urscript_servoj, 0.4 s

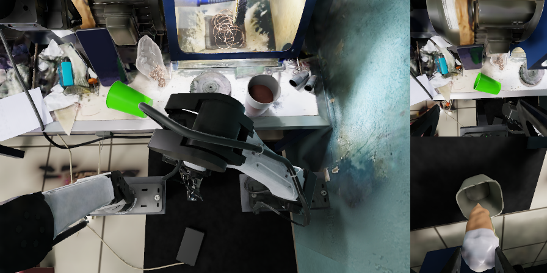R joints 68 137 38 17 5 -105, 114 35 200, 14 11 -98, 11 99 12, 36. L joints 12 77 98 -85 7 12, 274 247 697, 47 -3 -88, -2 -100 2, 92. Camera -8 1 975, 28 -1 -96, -3 -100 0
servoj([1.1926, 2.3864, 0.6560, 0.3033, 0.0950, -1.8278]) # right
rq_move(155) # right
servoj([0.2057, 1.3443, 1.7182, -1.4776, 0.1305, 0.2015]) # left
rq_move(0) # left

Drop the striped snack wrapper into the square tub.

servoj([1.2280, 2.5299, 0.7315, 0.3802, 0.1021, -1.7753]) # right
rq_move(163) # right
